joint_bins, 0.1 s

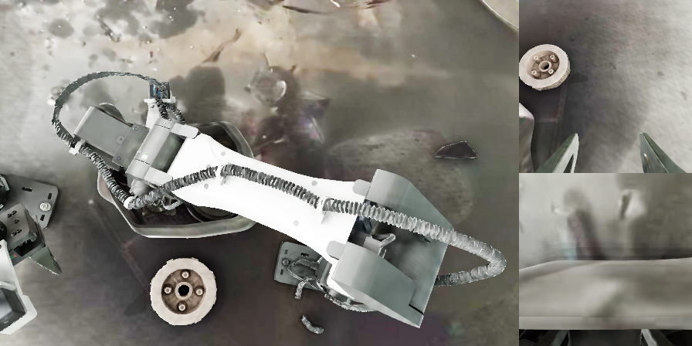R joints 76 105 70 -49 13 57, 117 40 40, 24 5 -97, 31 -95 3, 56. L joints -110 19 29 -58 15 16, -95 153 127, -46 -52 -71, -75 66 1, 57. Camera -1 -4 703, 20 -16 -97, 22 -95 21

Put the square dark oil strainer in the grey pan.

128 128 127 128 128 128 55 128 128 128 128 128 128 153
